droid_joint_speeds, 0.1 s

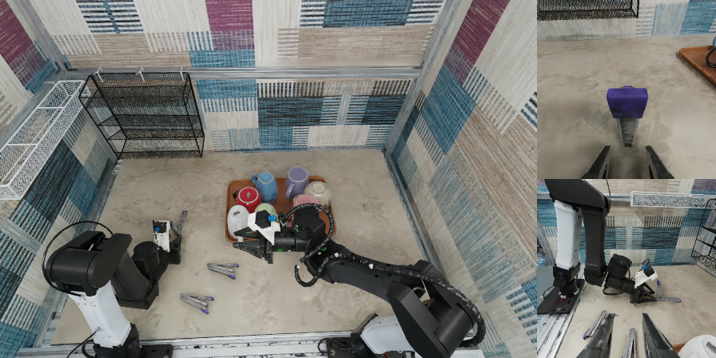R joints 36 78 34 38 -48 -5, 222 16 229, 9 99 -7, 100 -9 0, 28. L joints -8 108 11 74 -1 0, 348 255 22, 91 -12 -40, -13 -99 0, 35. Camera -123 -58 883, 64 -1 -77, -3 -100 -2

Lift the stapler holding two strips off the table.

[0.00, 0.00, 0.00, 0.00, 0.00, 0.00, 0.69, -0.01, 0.18, 0.23, -0.03, -0.02, -0.01, 0.61]
